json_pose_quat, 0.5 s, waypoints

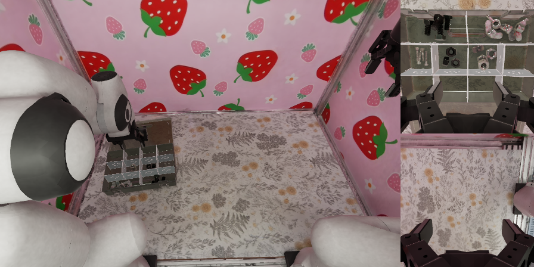R 321 -385 519, 0 0 -100, -100 -1 0, 85. L 419 322 169, 0 1 -100, -13 99 1, 62. Camera -114 53 866, 64 0 -77, -2 -100 -2
{"right": {"position": [0.321, -0.385, 0.519], "rotation": [0.002, 0.711, -0.703, 0.000], "gripper": 0.085}, "left": {"position": [0.419, 0.322, 0.169], "rotation": [0.001, -0.063, 0.998, 0.003], "gripper": 0.062}}

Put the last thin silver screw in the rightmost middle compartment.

{"done": true}
